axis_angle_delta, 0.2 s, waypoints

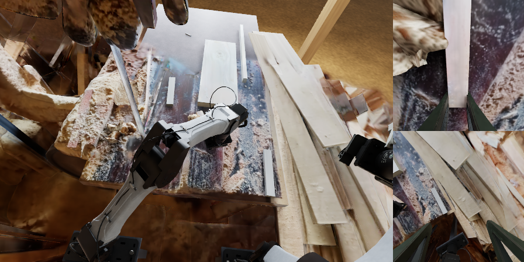R 219 -405 308, 41 -22 -88, -48 -87 -1, 92. L 401 -81 14, 20 7 -98, 38 -92 1, 29. Camera -2 -1 700, 56 -1 -83, 9 -99 7

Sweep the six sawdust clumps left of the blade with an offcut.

right position: 0.0 0.0 0.0; rotation: 0.00 0.03 1.00 0.1
left position: -0.6 3.2 0.4; rotation: 0.04 -0.06 1.00 20.0; gripper: 0.0
